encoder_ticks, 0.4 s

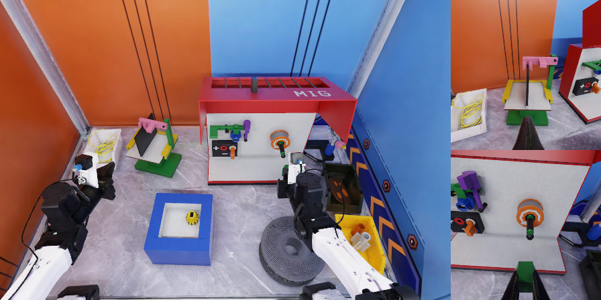R joints 10 63 29 15 7 -1, 362 -263 198, 95 4 -32, 5 -100 5, 15. L joints 3 52 26 22 18 2, 338 268 257, 96 -26 -8, -26 -97 -1, 0. Camera -127 -58 873, 65 -1 -76, -1 -100 0
2164,2760,2379,2223,2132,2039,15,2082,2639,2338,2299,2249,2067,0

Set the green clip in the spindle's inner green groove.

2160,2725,2366,2327,2149,2057,0,2082,2639,2338,2299,2249,2067,0
